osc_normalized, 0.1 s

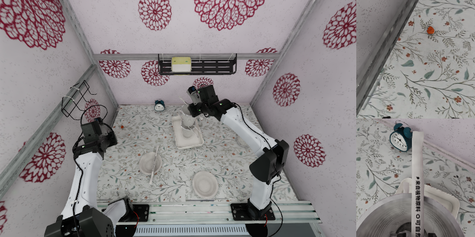R 467 -16 263, 64 42 -65, 55 -84 0, 21. L 314 426 195, 65 25 -72, 36 -93 0, 47. Camera -54 60 800, 64 -1 -77, -1 -100 0

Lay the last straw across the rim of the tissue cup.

[-0.050, -0.041, 0.047, -0.026, 0.033, -0.024, 0.51, 0.000, 0.000, 0.000, 0.000, 0.000, 0.000, -0.02]
